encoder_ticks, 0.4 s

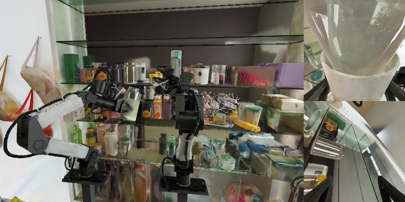R joints 0 60 51 67 -62 -70, 223 -81 600, 25 89 39, -63 -15 76, 82. L joints -26 35 51 -40 20 -3, 186 76 405, 62 -68 -38, -67 -72 18, 91. Camera -650 -167 637, 97 12 -21, 12 -99 0
2044,2735,2629,2810,1338,1254,82,1757,2446,2627,1592,2280,2018,91

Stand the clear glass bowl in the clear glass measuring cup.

2091,2680,2617,2585,1513,1339,82,1651,2338,2484,1820,1982,1985,75
